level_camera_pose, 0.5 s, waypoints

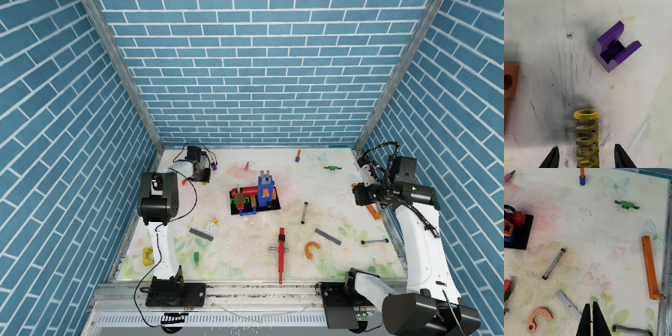R 357 604 399, -14 79 60, 97 0 23, 0. L -247 827 632, 5 89 46, 99 0 -12, 46. Camera 861, 0 77 64, 100 1 0
R589651350486579560597500523000 L438707408505589546599500488046

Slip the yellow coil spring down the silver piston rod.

R589651350486579559597500524000 L439709413506587549599500488047
